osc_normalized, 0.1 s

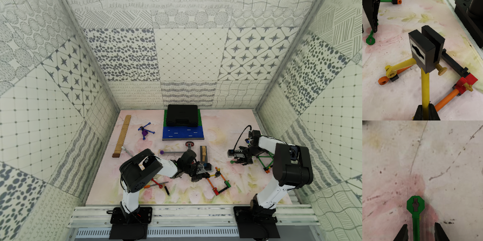R 286 -291 23, 3 37 -93, 100 0 3, 28. L 182 -94 48, -13 -86 -49, -99 14 3, 7. Camera -99 53 877, 64 0 -77, -1 -100 -1

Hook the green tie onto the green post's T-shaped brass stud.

[-0.001, -0.002, -0.001, -0.006, 0.000, 0.000, 0.38, 0.000, 0.000, 0.000, 0.000, 0.000, 0.000, 1.00]
